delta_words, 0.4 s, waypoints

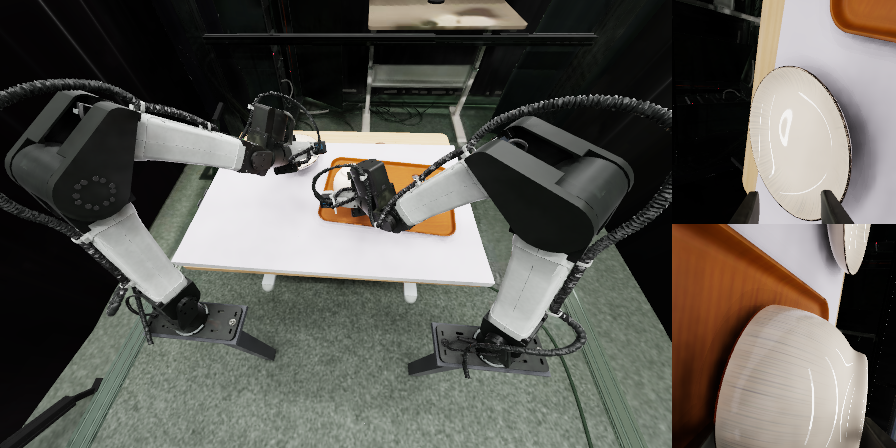R 39 505 471, -23 52 83, -10 -86 51, 74. L -136 454 566, 17 59 79, 13 78 -61, 34. Camera 559, -3 82 57, 100 3 0

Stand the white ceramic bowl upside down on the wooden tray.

R right 14 away 2 tipaway 2 cw 4 tipright 2 close 40 L open 1
